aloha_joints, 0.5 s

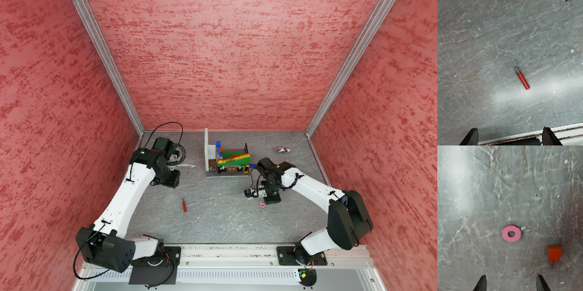R joints 29 88 60 -62 0 -66, 222 -181 85, 0 1 -100, 100 8 0, 44. L joints -13 75 78 -81 0 2, 237 248 216, 20 -5 -98, -26 -97 -1, 54. Camera -126 56 892, 64 -1 -77, 0 -100 1
[-0.230, 1.313, 1.369, -1.418, 0.004, 0.032, 0.57, 0.511, 1.528, 1.048, -1.086, -0.005, -1.146, 0.46]

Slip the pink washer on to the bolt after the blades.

[-0.230, 1.313, 1.369, -1.418, 0.004, 0.032, 0.58, 0.389, 1.536, 0.834, -0.785, -0.193, -1.249, 0.47]
